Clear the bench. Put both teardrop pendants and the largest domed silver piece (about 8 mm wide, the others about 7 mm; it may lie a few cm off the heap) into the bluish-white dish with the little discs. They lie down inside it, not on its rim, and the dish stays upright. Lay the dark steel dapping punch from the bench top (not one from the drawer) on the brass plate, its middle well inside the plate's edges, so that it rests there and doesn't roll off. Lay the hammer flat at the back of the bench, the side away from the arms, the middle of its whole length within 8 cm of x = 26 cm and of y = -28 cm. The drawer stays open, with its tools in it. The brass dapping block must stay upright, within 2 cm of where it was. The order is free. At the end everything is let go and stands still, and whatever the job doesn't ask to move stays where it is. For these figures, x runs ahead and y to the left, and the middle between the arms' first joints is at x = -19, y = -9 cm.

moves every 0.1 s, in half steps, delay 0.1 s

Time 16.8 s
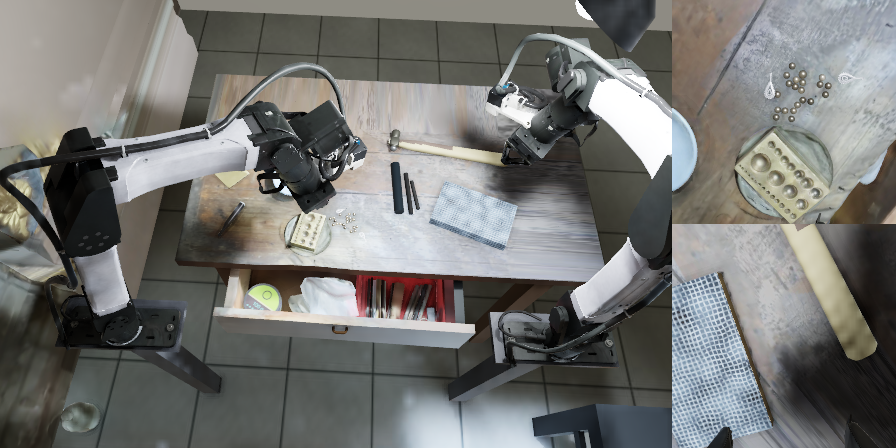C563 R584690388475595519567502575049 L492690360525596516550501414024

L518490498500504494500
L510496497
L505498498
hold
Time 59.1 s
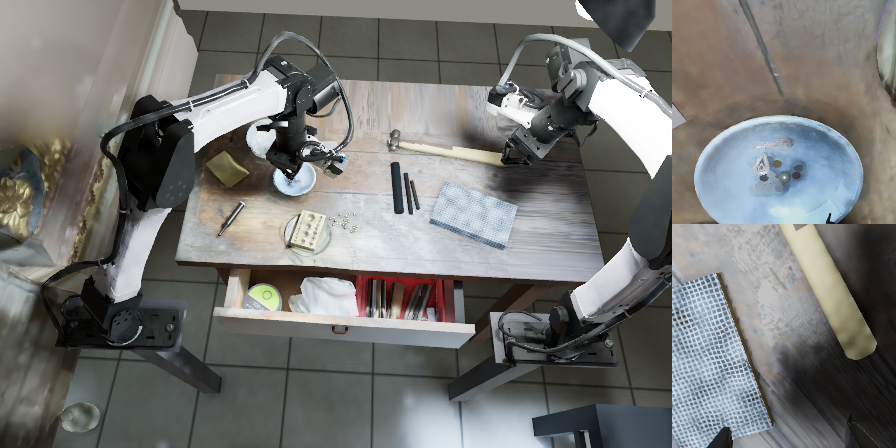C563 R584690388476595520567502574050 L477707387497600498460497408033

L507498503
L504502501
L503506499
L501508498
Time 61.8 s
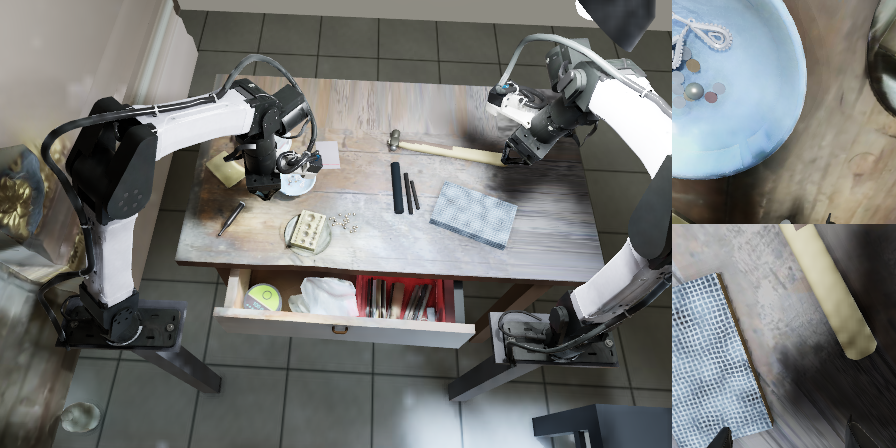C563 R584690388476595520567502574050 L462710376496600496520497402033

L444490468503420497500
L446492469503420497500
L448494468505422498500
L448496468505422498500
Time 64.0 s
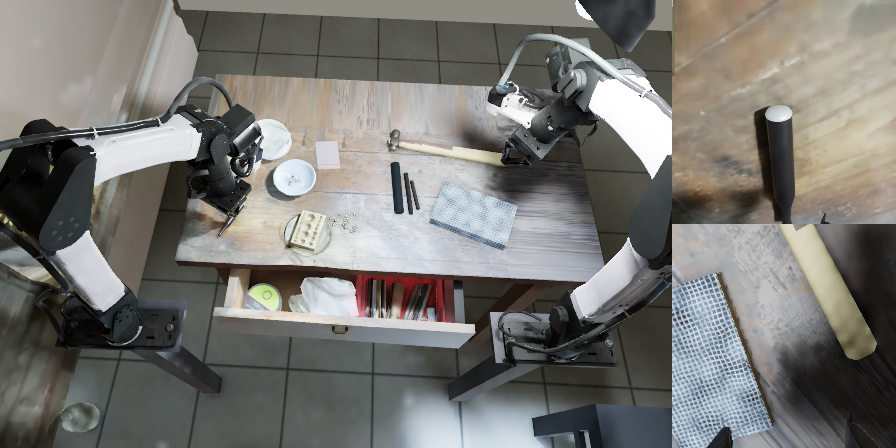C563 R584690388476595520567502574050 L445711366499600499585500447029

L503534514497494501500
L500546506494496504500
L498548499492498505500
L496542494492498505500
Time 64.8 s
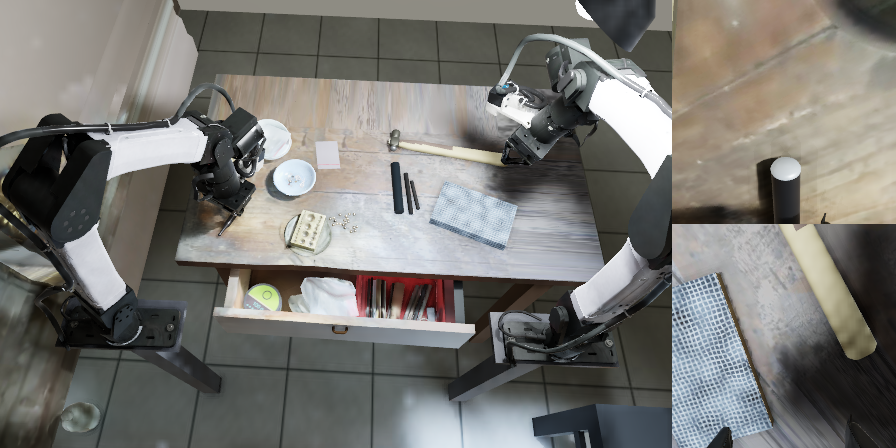C563 R584690388476595520567502574050 L447717369501600501586500450029

L497524492493500506500
L497520492494500504500
L498518493494502504495
L497518492494502504495
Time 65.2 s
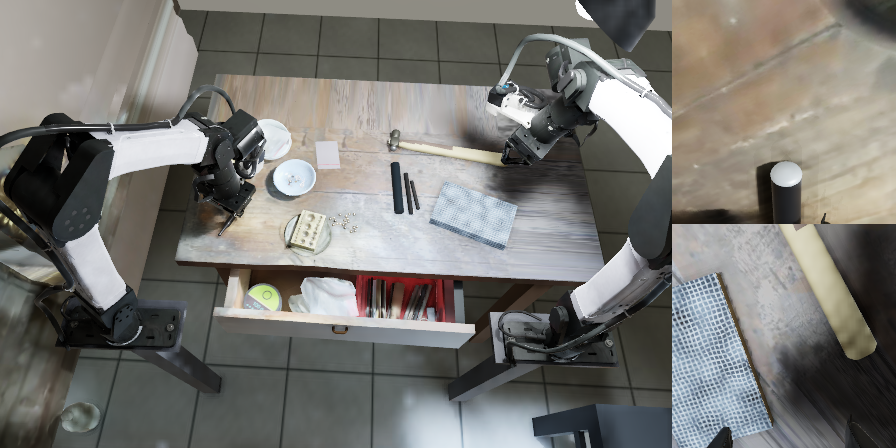C563 R584690388476595520567502574050 L446718369501600501586500450028

L498516495494502504490
L498514495494502504490
L499508497497502503490
L501502498499502502492
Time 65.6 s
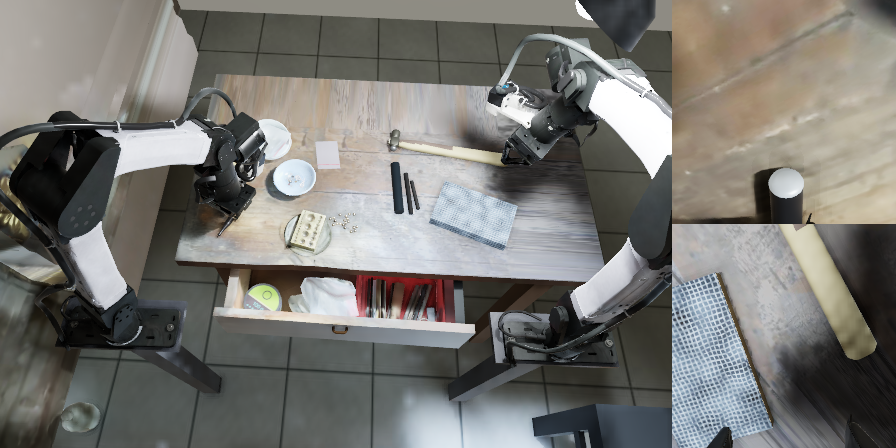C563 R584690388476595520567502574050 L446720368499600499586500450015

L502498501500500500494
L502498501500500500495
L502498501500500500495
L503490503503500497505
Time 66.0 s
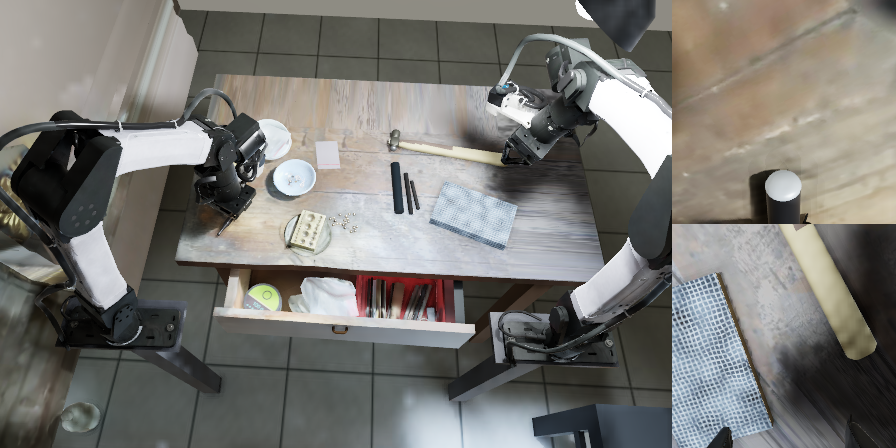C563 R584690388476595520567502574050 L446720368499600498586500450013

L506482507506500496500
L507470509509500493500
L510458512512500490500
L506426507506500496500
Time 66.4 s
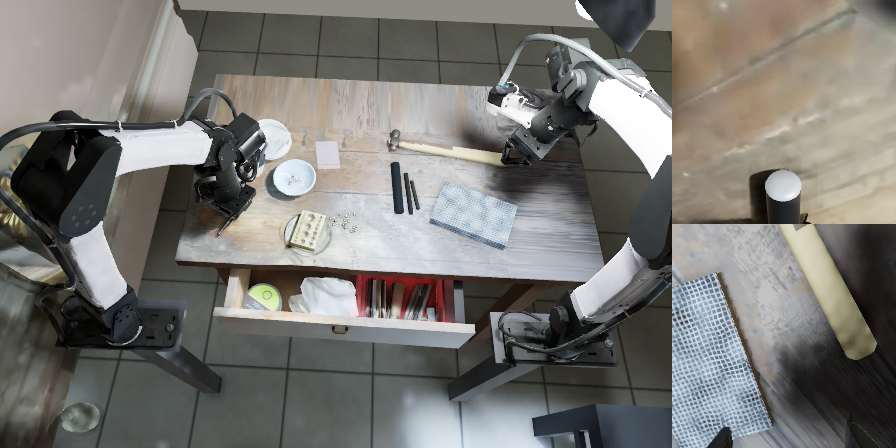C563 R584690388476595520567502574050 L446719368499600499586500450013

L501396498497500501500
L507412509
L517442523512500492500
L511466515509500493500
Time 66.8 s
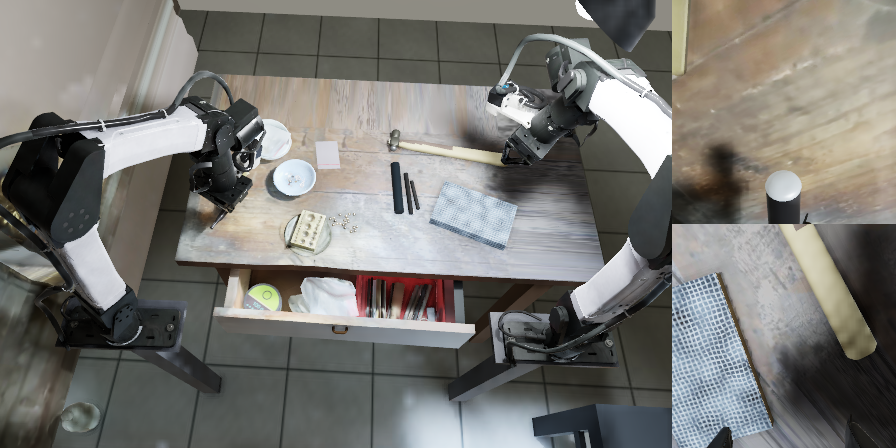C563 R584690388476595520567502574050 L445710367496600495587501450013

L507474509507500494500
L508474512508500495500
L508474512508500495500
L507476509508500495500
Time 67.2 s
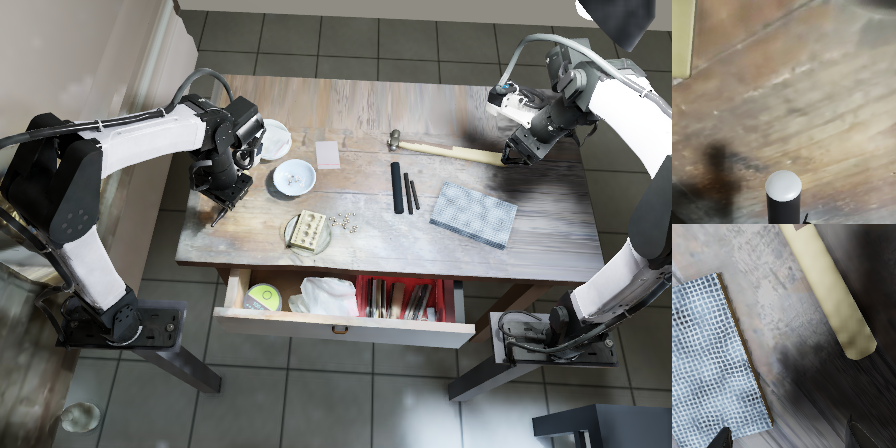C563 R584690388476595520567502574050 L445709367497600496587501450013

L504482506506500496500
L503492503
hold
hold
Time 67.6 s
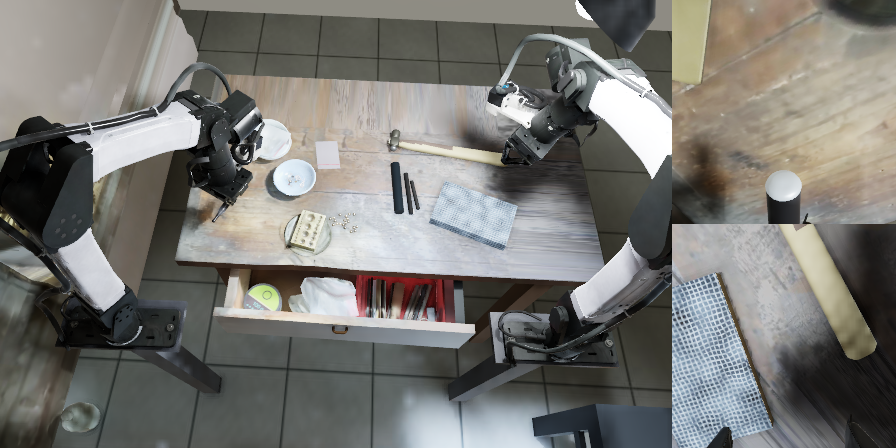C563 R584690388476595520567502574050 L446706368499600499587500450013

hold
L497490514500480500500
L493478529500458500500
L494472545500440500500
L490480550497430501500
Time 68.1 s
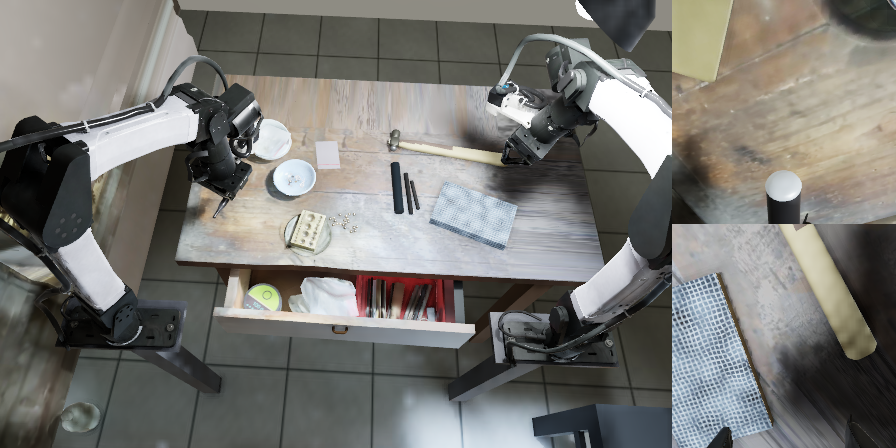C563 R584690388476595520567502574050 L446702371500600500591500458013

L488494549495426502500
L486502548495424502500
L485506552495424502500
L487510553495424502500
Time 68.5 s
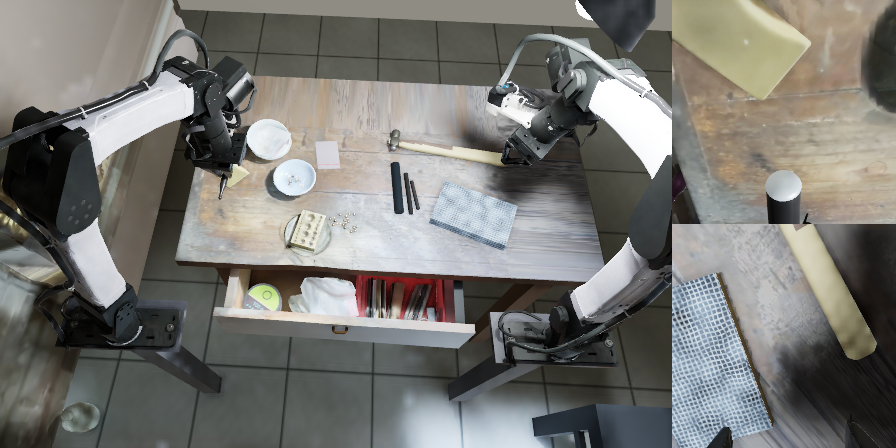C563 R584690388476595520567502574050 L445697380501600501600499492013

L486516555493424502500
L487522553493424502500
L485524552493424502500
L485524550493424502500
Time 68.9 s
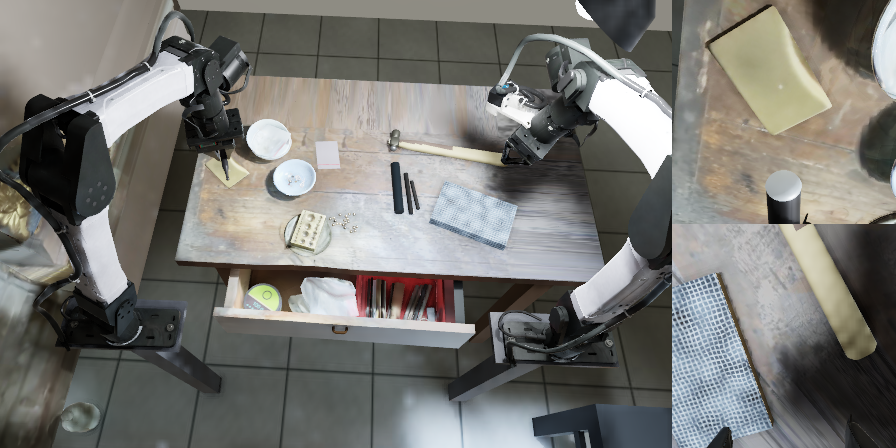C563 R584690388476595520567502574050 L443696389501600502596499529013

L488524543493436502500
L490524533494448500500
L494526517493468502500
L493524506493480502500
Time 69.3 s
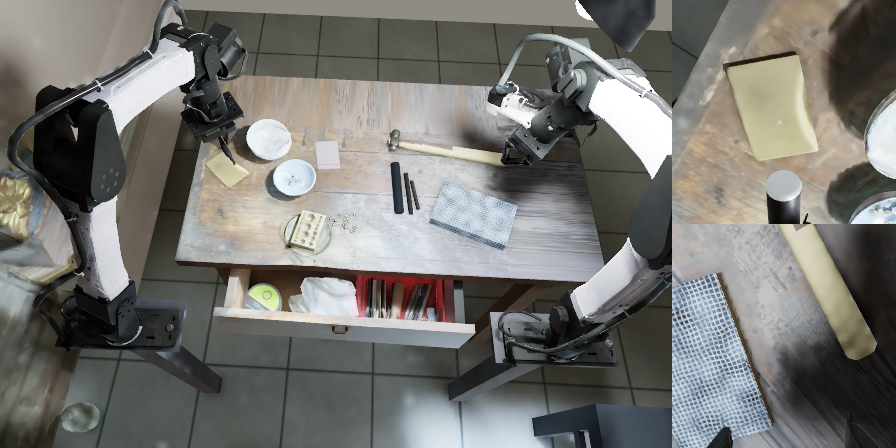C563 R584690388476595520567502574050 L442696396501600502583498555013

L496524500493488502500
L496524499493492502500
L496524499493494502500
L496524499493496502500
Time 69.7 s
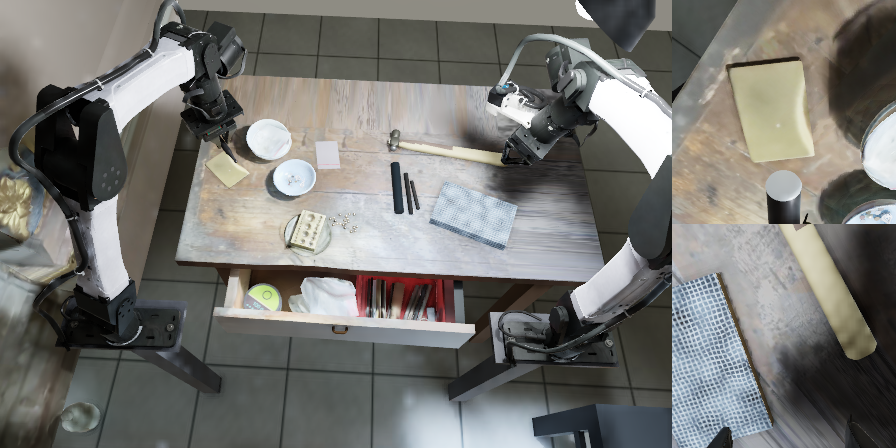C563 R584690388476595520567502574050 L442697397501600502581498559013

L496522499493498502500
L496514499
L498506499
hold
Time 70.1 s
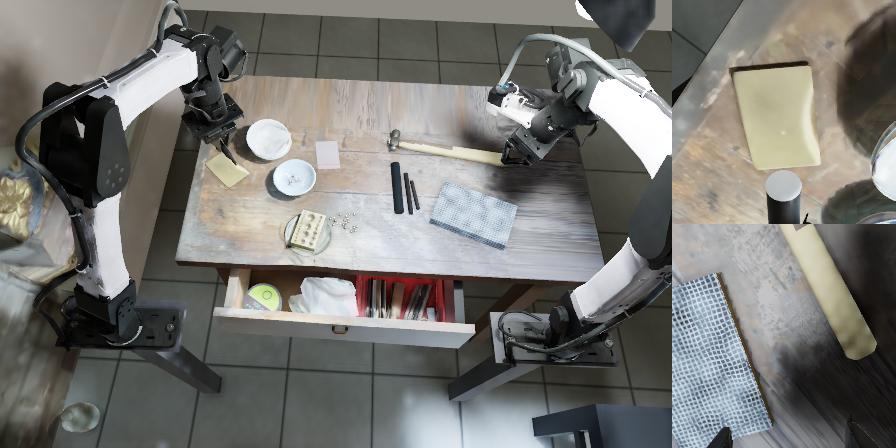C563 R584690388476595520567502574050 L441699397500600499580501560013

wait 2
L492520505500498500500
L486538510
L479560509499496502500
L478572500495498502500
L482570496494498504500
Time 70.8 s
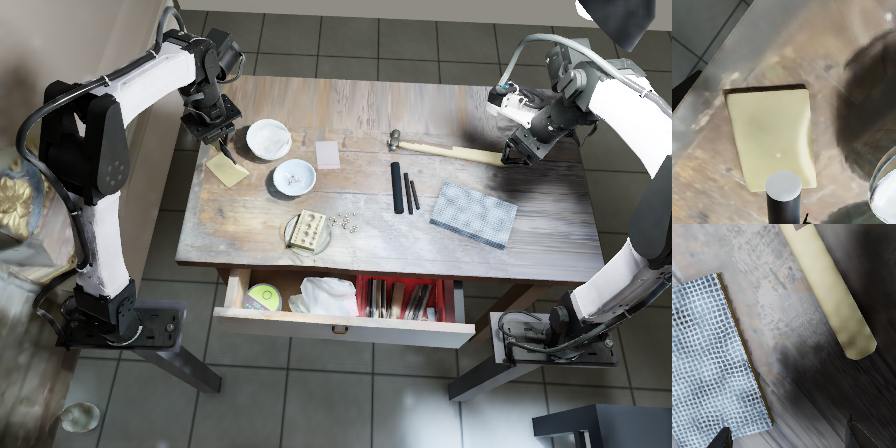C563 R584690388476595520567502574050 L440704400501600501578499563013

L488546493
L493538491
L495536492
L495538492
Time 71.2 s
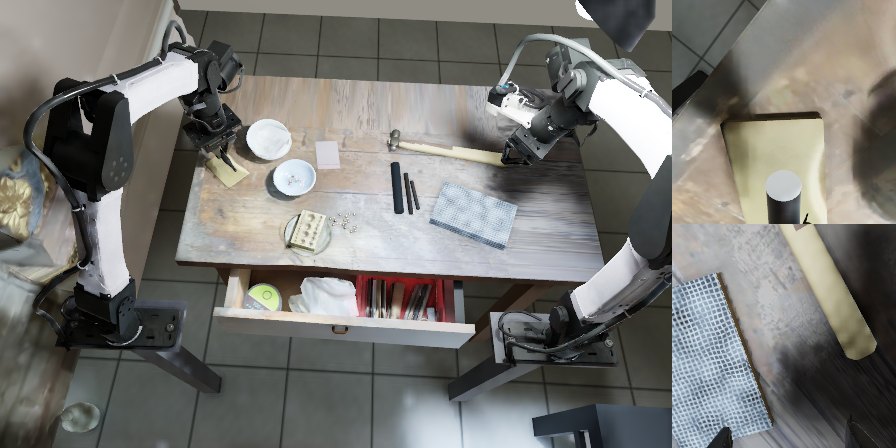C563 R584690388476595520567502574050 L438711400500600500577500564013

L493538489
L493530489
L493526489
L495526492
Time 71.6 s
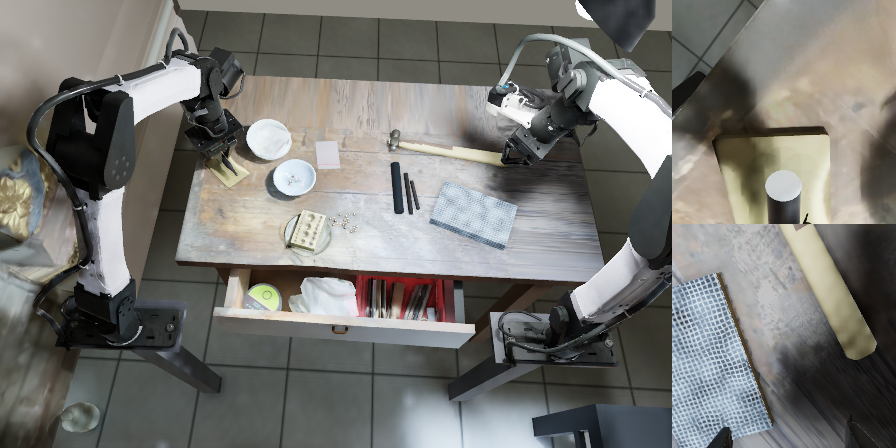C563 R584690388476595520567502574050 L438714400500600500577500564013

L495526492
L495526490
L493524489
L495522490
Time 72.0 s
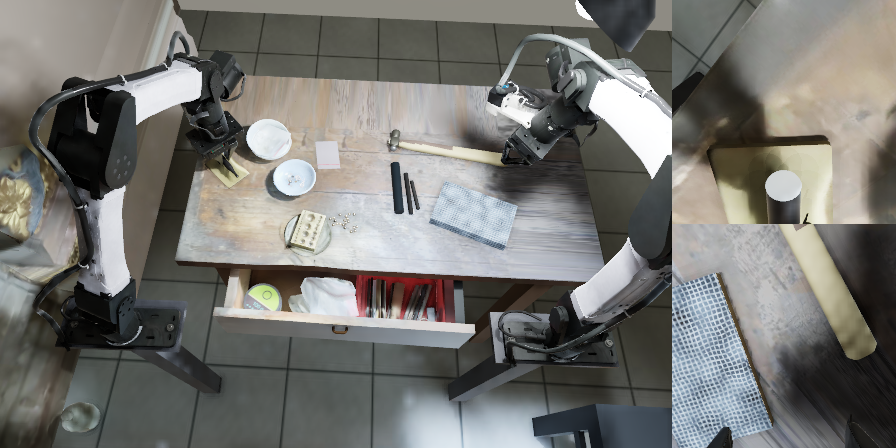C563 R584690388476595520567502574050 L438716400500600500577500564013

L495522490
L495518490
L495516490
L495514490
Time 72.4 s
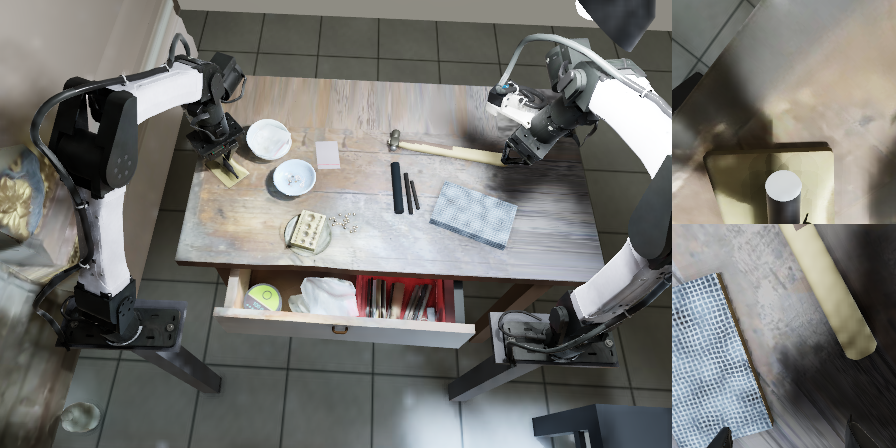C563 R584690388476595520567502574050 L438717400500600500577500564013

L495514490
L495514490
L495510492
L498506495
hold
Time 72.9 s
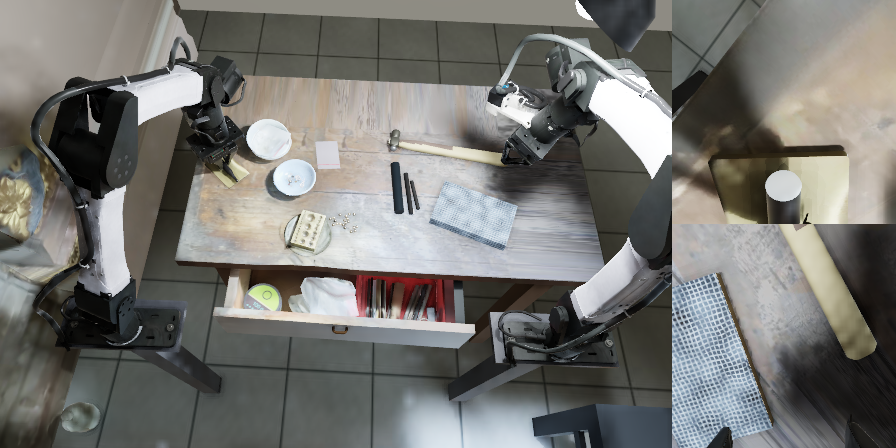C563 R584690388476595520567502574050 L438719399500600498577501563013

hold
hold
hold
L500500500500500500514
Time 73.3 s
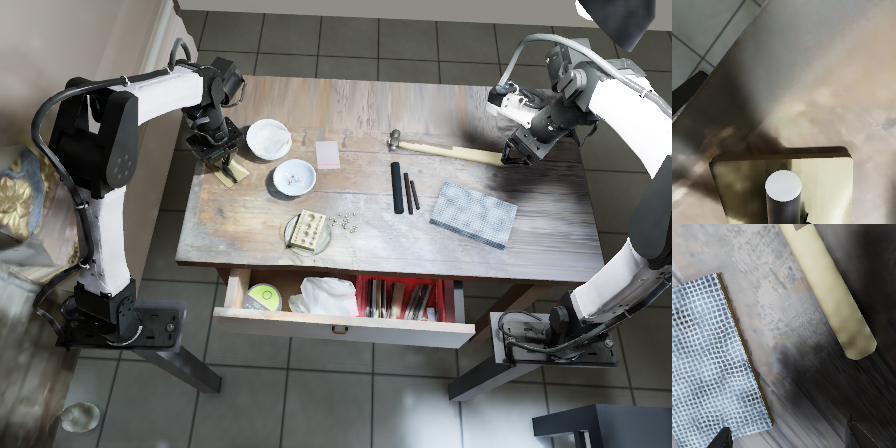C563 R584690388476595520567502574050 L438719399500600498578501563013

L500500500500500500505
hold
hold
hold
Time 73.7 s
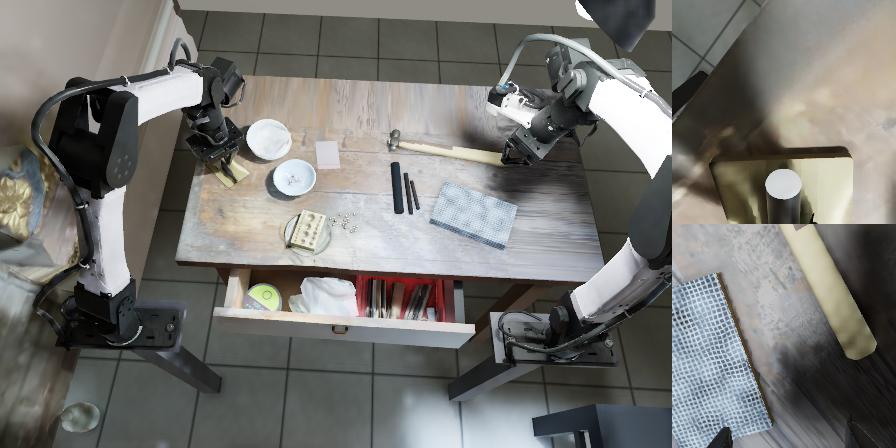C563 R584690388476595520567502574050 L438719399500600498578501563019

hold
hold
L500500500500500500504
hold
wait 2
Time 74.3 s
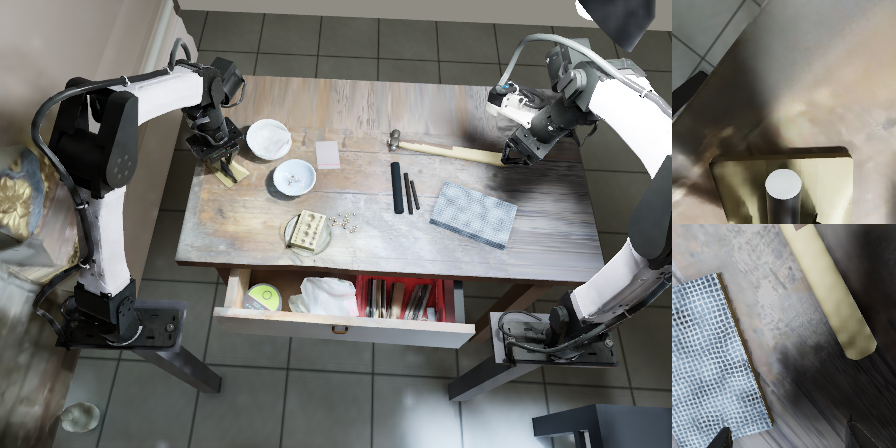C563 R584690388476595520567502574050 L438719399500600498578501563022

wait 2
L500494500
L500488500
L500476500
L501466503
L502440505
L506416513506500496500
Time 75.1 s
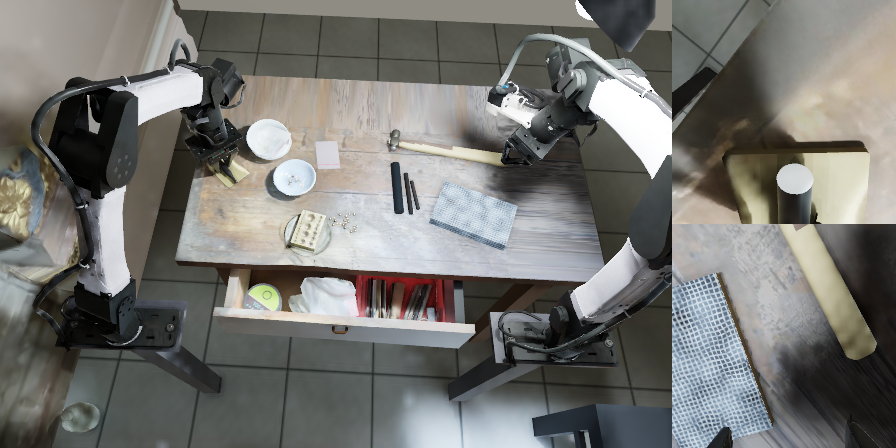C563 R584690388476595520567502574050 L437718397498600495578504563022

L510394512515512499500
L514376509523522500500
L517370500532538506500
L519372494541552511500
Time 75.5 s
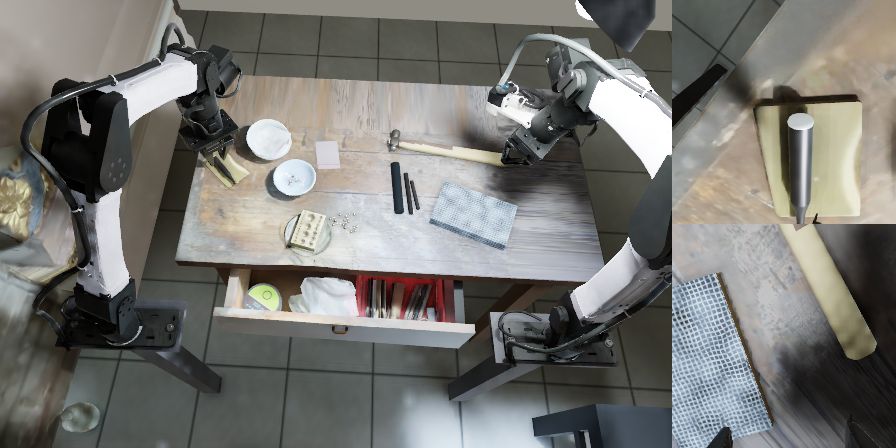C563 R584690388476595520567502574050 L437708396497600496581505559022

L518386487540556513500
L508402478536556513500
L499430480527544514500
L499446487521534512500
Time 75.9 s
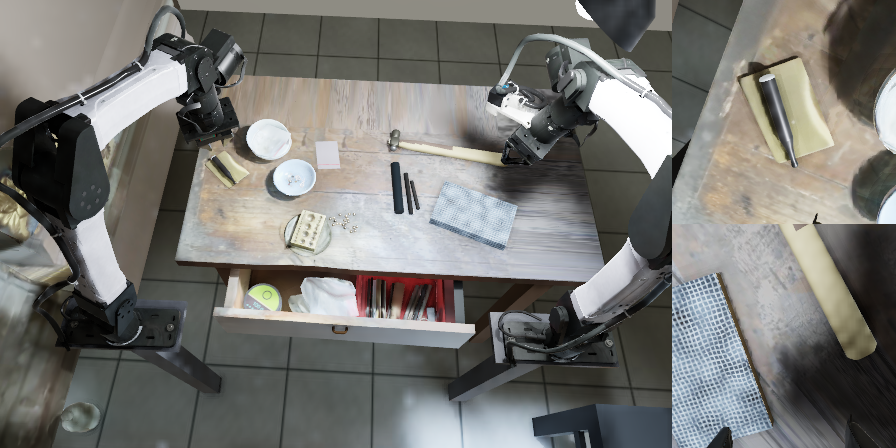C563 R584690388476595520567502574050 L440692393495599514593499536022

L498464495516522508500
L499472497512512507500
L498476499509506504500
L501478498508504501500
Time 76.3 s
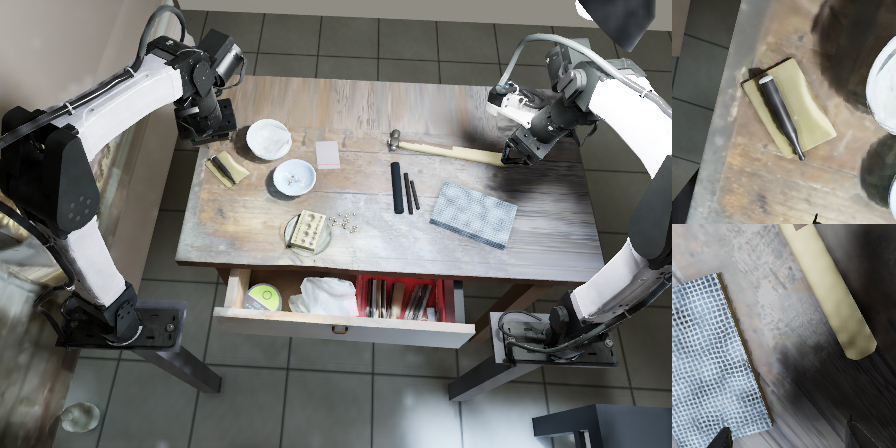C563 R584690388476595520567502574050 L440689392494598519597501526022

L501478498508504501500
L501478498508502501500
L502480501508502501500
L500486500
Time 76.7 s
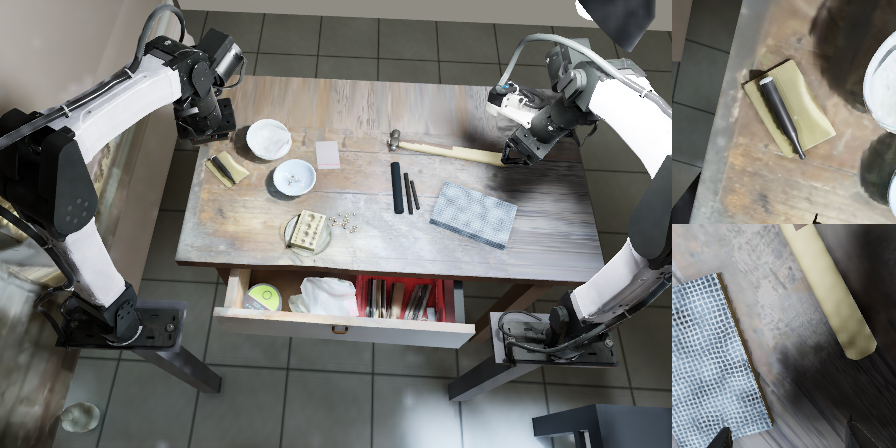C563 R584690388476595520567502574050 L440688391494597522597501525022

L500494500
hold
hold
hold
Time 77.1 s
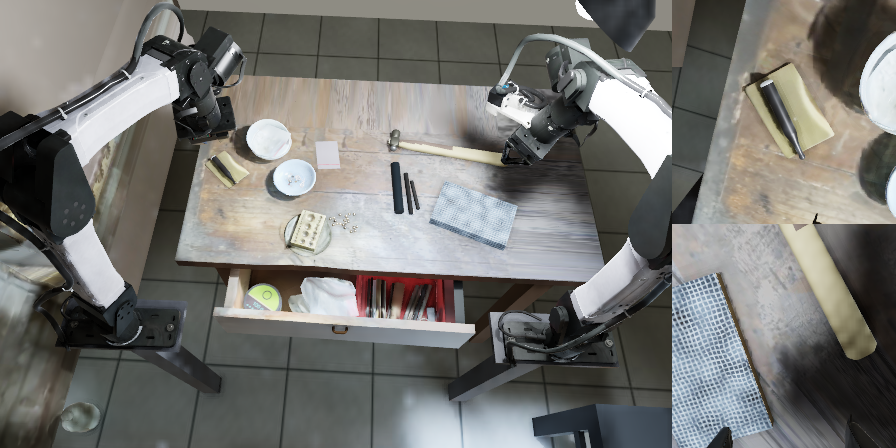C563 R584690388476595520567502574050 L440687392493597523597501525022

hold
hold
hold
hold
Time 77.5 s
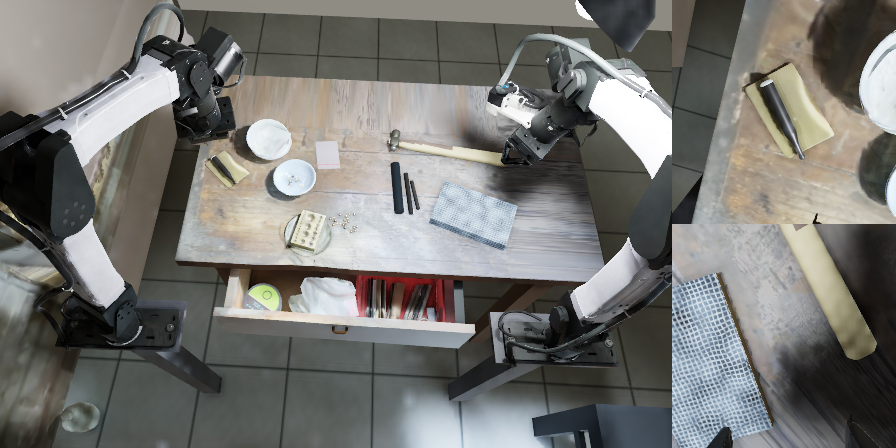C563 R584690388476595520567502574050 L440687392493597523597501524022

hold
hold
hold
hold
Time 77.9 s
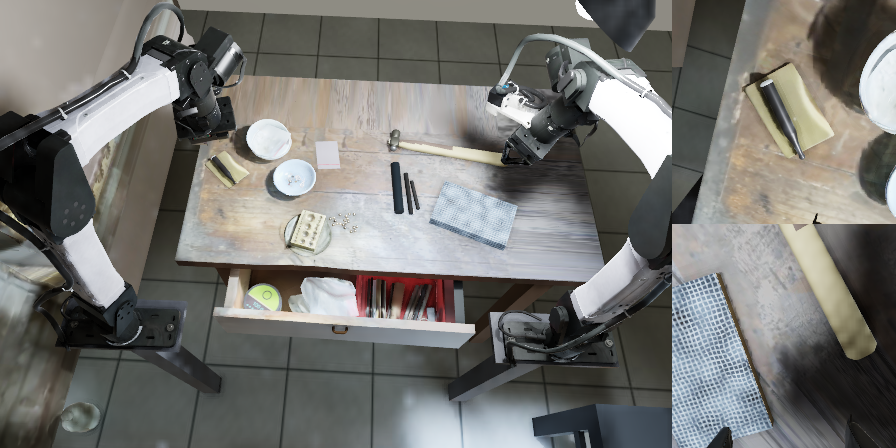C563 R584690388476595520567502574050 L440687392493597523597501524022

hold
hold
hold
